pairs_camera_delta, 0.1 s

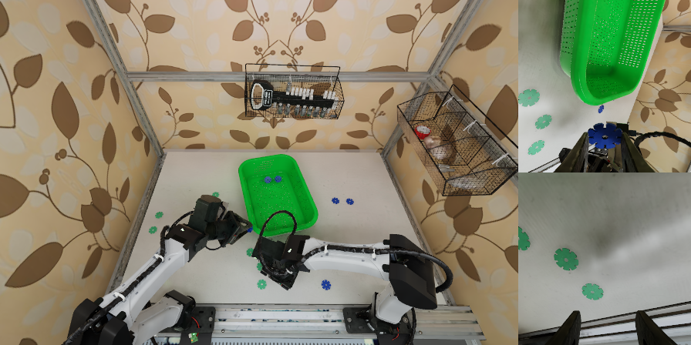R 52 344 778, -16 60 79, 86 48 -19, 50. L -41 183 778, 71 11 70, 52 -75 -40, 31. Camera 882, 0 -64 -77

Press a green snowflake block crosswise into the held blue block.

R: position x=-19 y=+13 z=+9 rotation rx=-1.5 ry=+6.3 rz=-3.2 grip=+1 | L: position x=-2 y=+7 z=+2 rotation rx=-1.4 ry=-0.1 rz=+0.4 grip=-11
